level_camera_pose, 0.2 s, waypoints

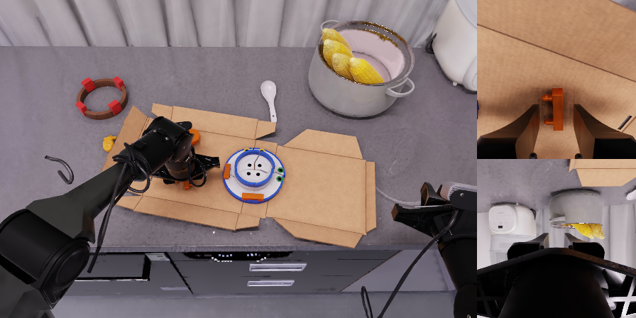R 337 510 246, 17 40 90, -98 -1 19, 20. L -121 684 366, -2 98 18, -99 0 -16, 35. Camera 711, 0 85 52, 100 0 0
R584627311517540590402499519020 L470671342498598518401500484035

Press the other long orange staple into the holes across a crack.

R584627311517540590402499519019 L469673343497598518401500484034
